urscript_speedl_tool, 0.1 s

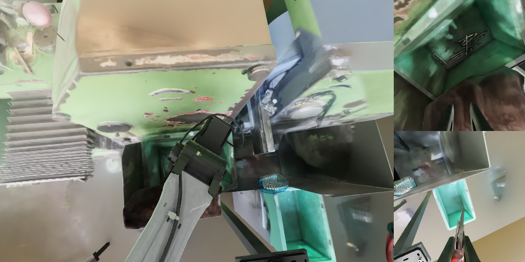R 453 395 -136, 30 94 15, 94 -26 -20, 12. L 10 522 -6, -3 100 -2, 87 2 -50, 22. Camera 859, 5 98 19, 100 -5 0

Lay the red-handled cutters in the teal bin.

speedl(in_tool([-0.193, 0.102, 0.098, 0.08, -0.01, -0.25]), a=5) # right
rq_move(254) # right
speedl(in_tool([0.043, 0.042, 0.182, 0.01, -0.03, 0.29]), a=5) # left
rq_move(194) # left
